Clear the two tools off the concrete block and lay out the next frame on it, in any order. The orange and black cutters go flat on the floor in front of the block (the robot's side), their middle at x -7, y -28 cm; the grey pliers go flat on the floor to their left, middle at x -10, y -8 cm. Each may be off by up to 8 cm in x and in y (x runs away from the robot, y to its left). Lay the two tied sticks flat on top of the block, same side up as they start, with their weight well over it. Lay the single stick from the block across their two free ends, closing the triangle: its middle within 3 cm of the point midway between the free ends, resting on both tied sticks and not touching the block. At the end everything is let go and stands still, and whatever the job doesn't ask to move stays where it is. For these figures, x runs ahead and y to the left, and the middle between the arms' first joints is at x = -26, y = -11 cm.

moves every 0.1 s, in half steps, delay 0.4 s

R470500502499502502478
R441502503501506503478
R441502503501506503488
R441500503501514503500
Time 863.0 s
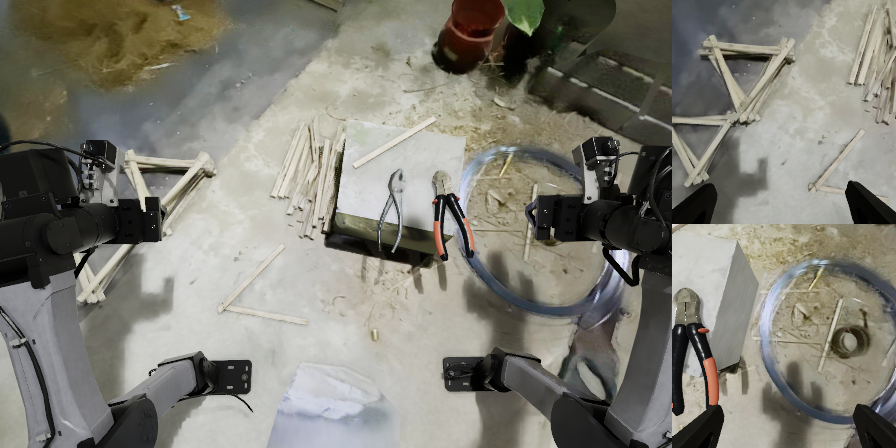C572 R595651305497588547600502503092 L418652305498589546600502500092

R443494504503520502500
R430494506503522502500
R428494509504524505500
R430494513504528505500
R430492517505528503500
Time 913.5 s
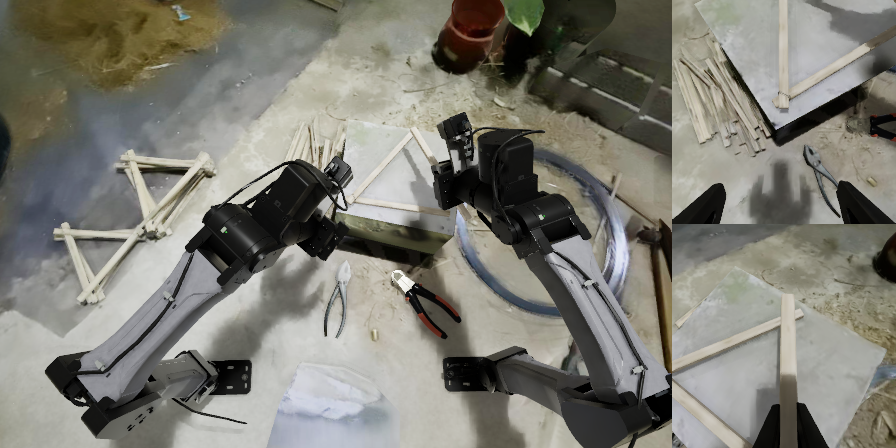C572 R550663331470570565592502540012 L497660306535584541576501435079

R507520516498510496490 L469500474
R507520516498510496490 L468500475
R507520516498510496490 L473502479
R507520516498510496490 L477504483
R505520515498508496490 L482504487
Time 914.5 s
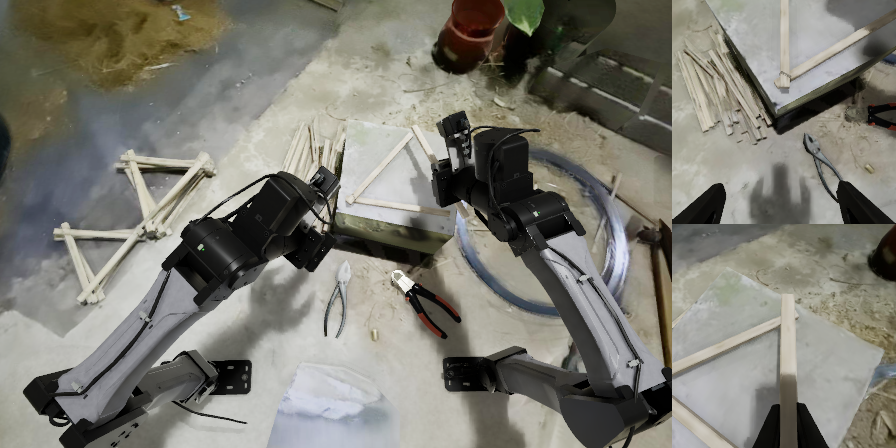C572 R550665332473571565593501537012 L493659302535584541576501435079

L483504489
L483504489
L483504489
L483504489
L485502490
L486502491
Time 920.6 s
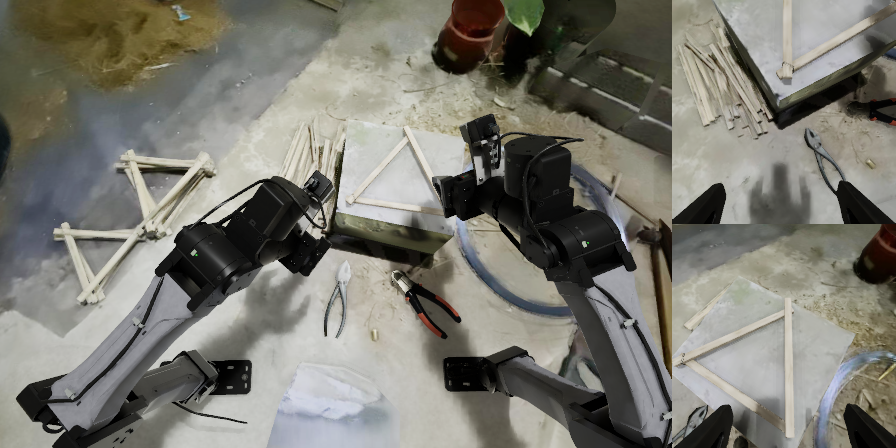C572 R554650322474569567594501535079 L490659300534585541576501435079

R509508478
R509508478
R509508478
R509508478
R508506479
R507504485
R503502492
R500504496
R500504496
hold
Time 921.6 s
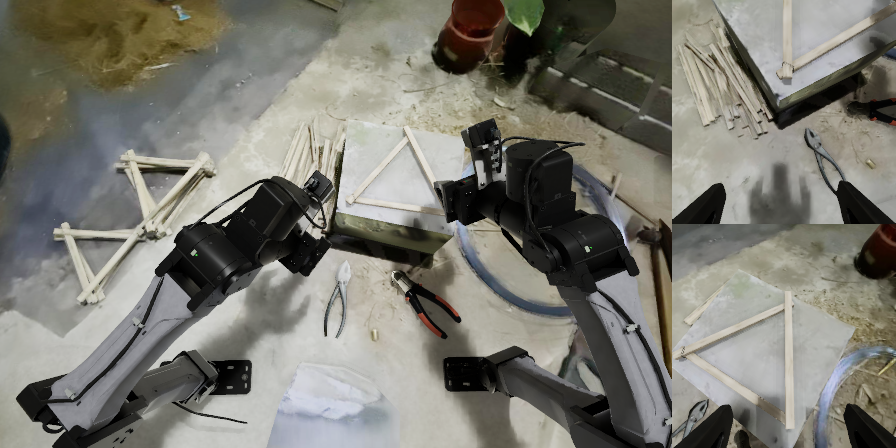C572 R555651320474570566594501535079 L490659300534585541576501435079

hold
R499502497
R499502497
hold
hold
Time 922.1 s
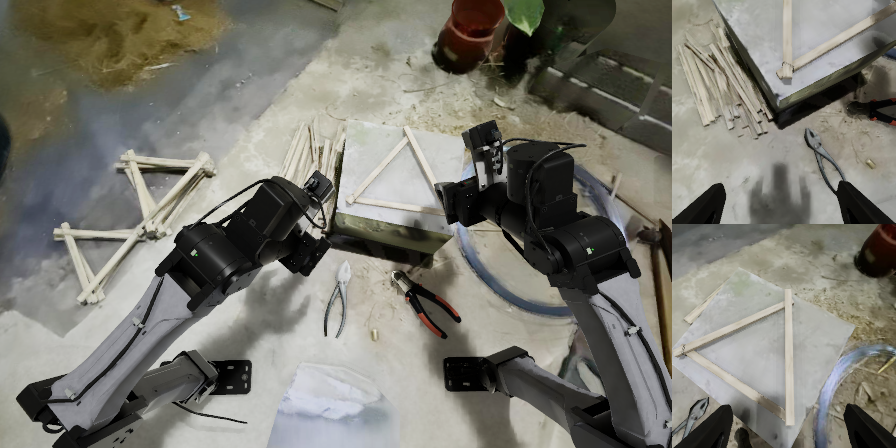C572 R555651319474571566594501535079 L490659300534585541576501435079

hold
hold
hold
hold
hold
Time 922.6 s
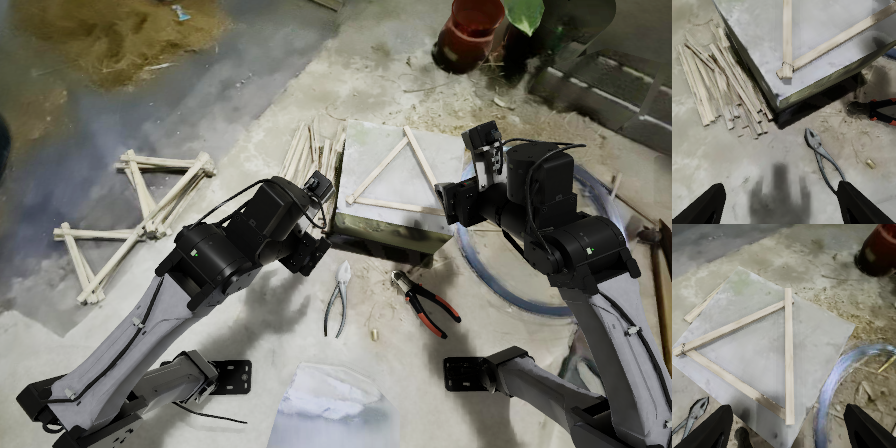C572 R555651319474571566594501535079 L490659300534585541576501435079

hold
hold
hold
hold
hold
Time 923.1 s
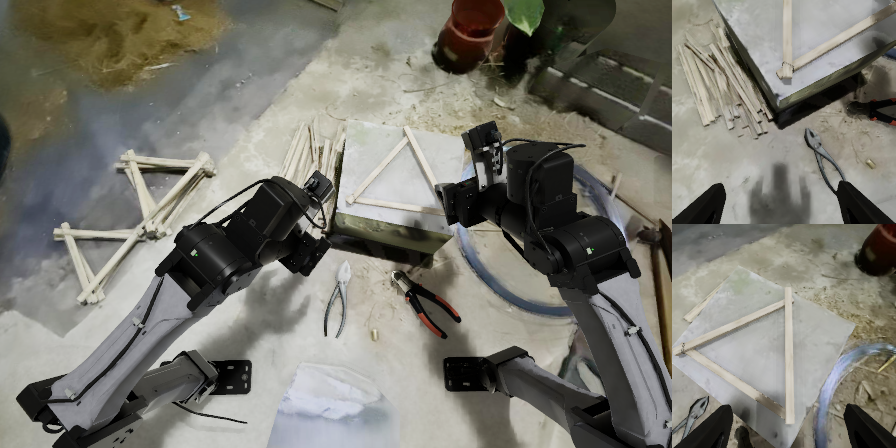C572 R555651319474571565594501535079 L490659300534585541576501435079

done
